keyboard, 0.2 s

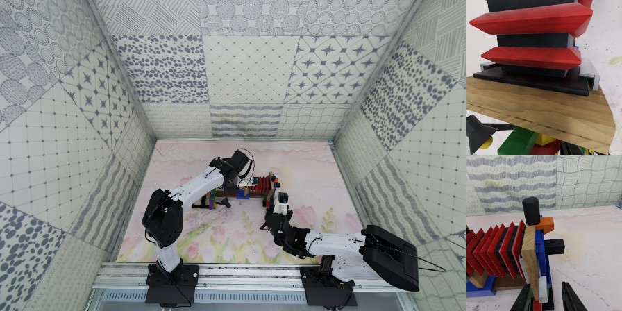R 185 759 363, 5 23 97, 100 4 -6, 30. L 2 767 440, 12 94 33, -2 34 -94, 33. Camera 906, 0 78 62, 100 0 0

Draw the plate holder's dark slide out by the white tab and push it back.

R> d2 f3 w4 L> f1 x33
